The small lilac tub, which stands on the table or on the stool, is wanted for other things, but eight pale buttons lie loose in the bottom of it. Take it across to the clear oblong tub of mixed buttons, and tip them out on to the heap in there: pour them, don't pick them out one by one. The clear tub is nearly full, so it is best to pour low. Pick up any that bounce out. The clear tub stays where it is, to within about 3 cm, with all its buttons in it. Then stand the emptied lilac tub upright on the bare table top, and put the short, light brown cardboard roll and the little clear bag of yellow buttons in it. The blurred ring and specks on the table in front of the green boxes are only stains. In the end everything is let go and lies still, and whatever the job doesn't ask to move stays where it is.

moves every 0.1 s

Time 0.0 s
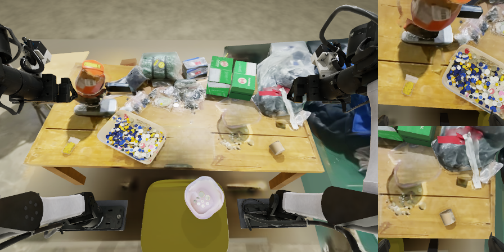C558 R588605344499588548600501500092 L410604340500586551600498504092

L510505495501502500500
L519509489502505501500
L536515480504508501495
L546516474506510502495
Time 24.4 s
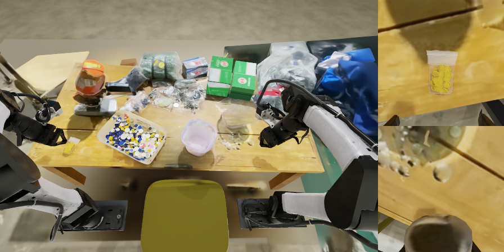C558 R573656333489599510589506546046 L381656333506598519597499476072

R439464513501513497490
R438469513501515498490
R437477512499515498490
R436482511499515498490
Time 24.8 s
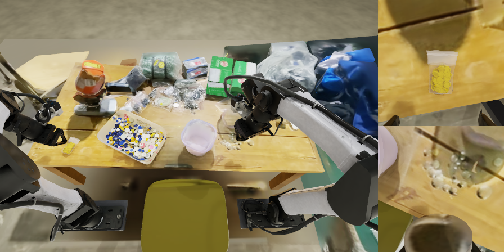C558 R548648334490599508590506543046 L381656333506598519597499476072

R434487511499515498490 L502515499
R432491511499515498490 L503530499499501500500
R436494511500514498490 L507550496497501498500
R440496512500513498490 L512563491495501496500
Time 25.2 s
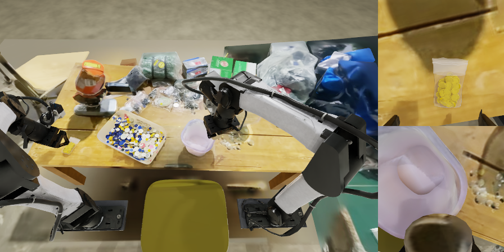C558 R526647335491600504592506538046 L379662335504598522597502476072

R453495511501511498490 L513556491495501496500
R463495511501510499490 L513545492495500497500
R481494510502508499490 L511527494497500498460
R492494511503506499490 L510516493497500498460
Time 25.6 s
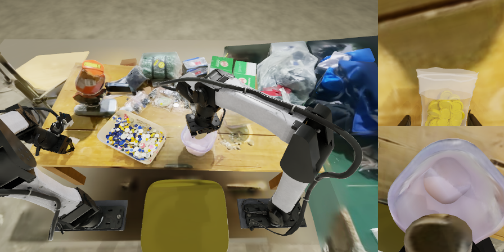C558 R512648335493600502595506530046 L380677334506598519597499476045

R499494509503504499490 L510510494498500498460
R500494509503502499490 L509509494498500499462
R501494509503501499490 L509509494498500499462
R501494509503501499490 L509509494497500498462
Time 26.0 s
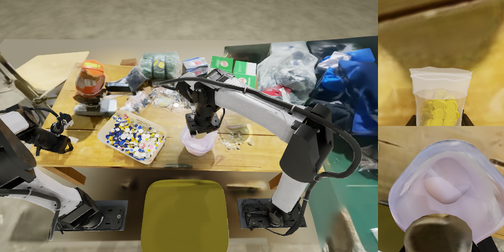C558 R512648336493600503596506528046 L380677334506598520597499476038

R500494509503501499490 L510509494497500498490
R500494509503501499490 L509508494
R500494509503501499490 L509509494
R501495509503501499490 L509508494
R501495509503501499490 L509509494
R501496507 L509509494
R501496507 L509508494
